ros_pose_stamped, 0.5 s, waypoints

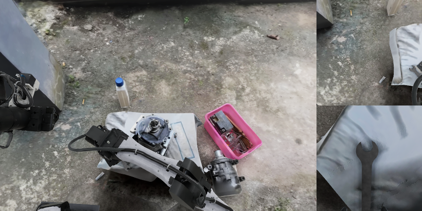R 241 154 277, 13 10 -99, 65 -76 1, 31. L 274 355 549, 49 1 -87, -1 -100 -2, 92. Camera 37 -3 1085, 49 1 -87, 6 -100 2
right_pose: {position: {x: 0.2407, y: 0.1539, z: 0.2768}, orientation: {x: -0.935, y: -0.345, z: -0.079, w: 0.024}}
right_gripper: {position: 0.0307}
left_pose: {position: {x: 0.2736, y: 0.3547, z: 0.5489}, orientation: {x: -0.968, y: 0.010, z: -0.251, w: 0.009}}
left_gripper: {position: 0.0918}

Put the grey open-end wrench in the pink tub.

right_pose: {position: {x: 0.2415, y: 0.1536, z: 0.2459}, orientation: {x: -0.937, y: -0.341, z: -0.075, w: 0.020}}
right_gripper: {position: 0.0310}
left_pose: {position: {x: 0.2737, y: 0.3547, z: 0.5492}, orientation: {x: -0.968, y: 0.010, z: -0.251, w: 0.009}}
